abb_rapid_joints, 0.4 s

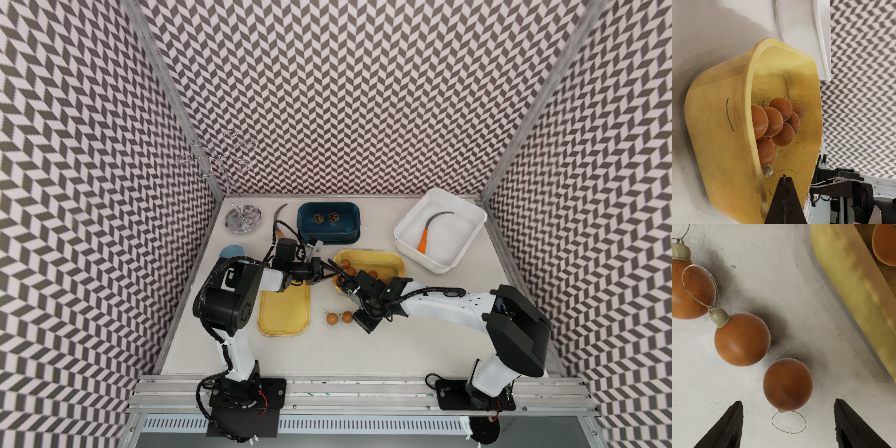R joints 56 97 61 -38 2 5, 201 -19 48, 17 20 -96, 77 -63 0, 57. L joints -13 107 43 24 60 -41, 336 74 76, 16 -94 -31, -17 -34 92, 0. Camera -111 64 882, 63 1 -78, 1 -100 0
T_ROB_R: MoveAbsJ [56.0,96.7,60.6,-37.9,2.3,5.0], vmax, fine, tool0;
T_ROB_R: g_MoveTo 57.4;
T_ROB_L: MoveAbsJ [-13.4,106.5,43.3,24.3,60.5,-41.1], vmax, fine, tool0;
T_ROB_L: g_MoveTo 0.0;

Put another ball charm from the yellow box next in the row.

T_ROB_R: MoveAbsJ [45.7,95.3,78.2,-56.9,-4.0,-17.9], vmax, fine, tool0;
T_ROB_R: g_MoveTo 57.7;
T_ROB_L: MoveAbsJ [-13.4,106.9,43.2,21.6,59.5,-40.2], vmax, fine, tool0;
